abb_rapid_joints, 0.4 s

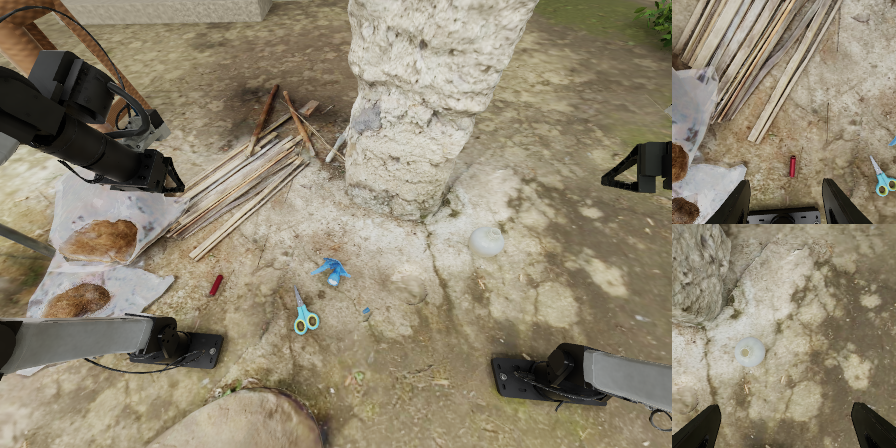R joints -14 77 99 -84 -6 -10, 275 -447 316, 48 0 -88, -2 -100 -1, 92. L joints -3 78 92 -84 1 0, 268 383 270, 33 -4 -94, -5 -100 2, 52. Camera -24 8 622, 53 7 -84, 8 -100 -4
T_ROB_R: MoveAbsJ [-13.5,76.7,99.0,-83.9,-6.5,-10.4], vmax, fine, tool0;
T_ROB_R: g_MoveTo 92.2;
T_ROB_L: MoveAbsJ [-2.9,77.8,91.5,-84.3,1.4,-0.3], vmax, fine, tool0;
T_ROB_L: g_MoveTo 52.5;

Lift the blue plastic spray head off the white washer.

T_ROB_L: MoveAbsJ [-16.5,79.2,88.2,-84.3,-3.2,-13.1], vmax, fine, tool0;
T_ROB_L: g_MoveTo 51.6;
